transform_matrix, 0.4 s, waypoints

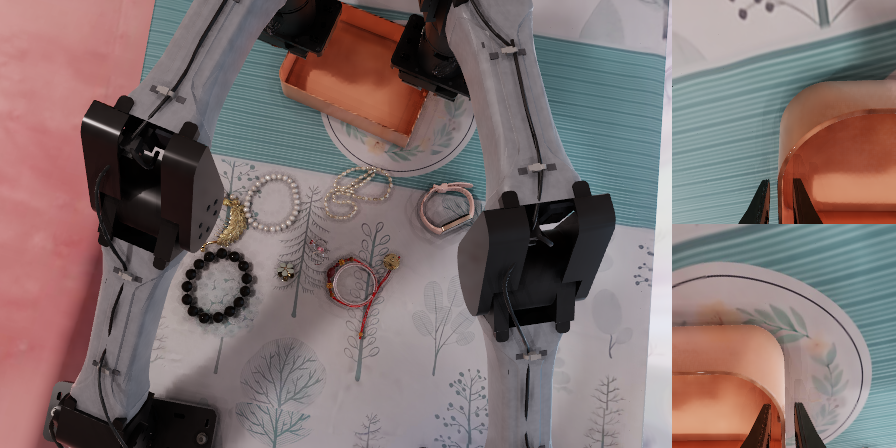R 470 -65 34, -1 -1 -100, -23 -97 1, 18. L 496 110 33, 4 -1 -100, -23 -97 0, 18. Camera 173 3 751, 14 3 -99, 18 -98 0
right matrix: 0.972 -0.233 -0.009 0.470 -0.233 -0.972 -0.005 -0.065 -0.007 0.007 -1.000 0.034; gripper: 0.018
left matrix: 0.972 -0.232 0.041 0.496 -0.232 -0.973 -0.008 0.110 0.042 -0.002 -0.999 0.033; gripper: 0.018

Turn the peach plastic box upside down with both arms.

right matrix: 0.972 -0.233 -0.006 0.469 -0.233 -0.972 -0.006 -0.065 -0.004 0.007 -1.000 0.035; gripper: 0.000
left gripper: 0.000
